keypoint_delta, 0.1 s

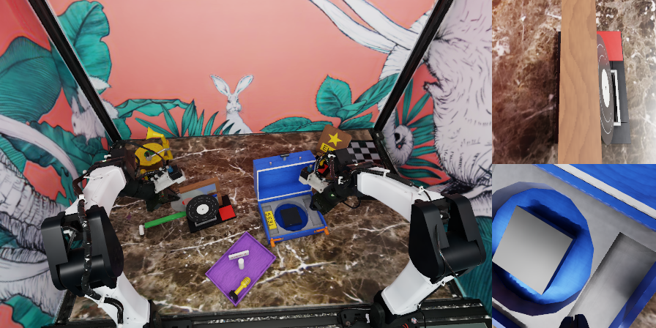R 213 752 427, -37 92 12, 72 20 66, 0. L -229 696 430, 61 76 23, 36 0 -93, 5. Camera 827, -1 78 63, 100 1 0

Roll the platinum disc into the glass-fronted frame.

R500500500 L511500505495504505498503497
